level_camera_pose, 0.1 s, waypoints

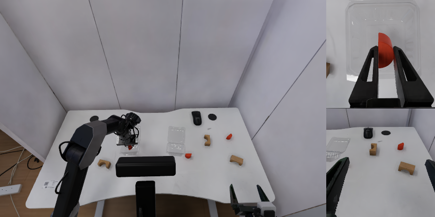R 298 649 177, 2 9 100, 100 2 -2, 92. L -182 808 443, -1 99 17, 100 0 6, 17. Camera 891, 0 75 66, 100 0 0
R575662294502509600600502498092 L455702361499599517600500506017

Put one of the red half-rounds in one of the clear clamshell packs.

L455703360499599516600500507010
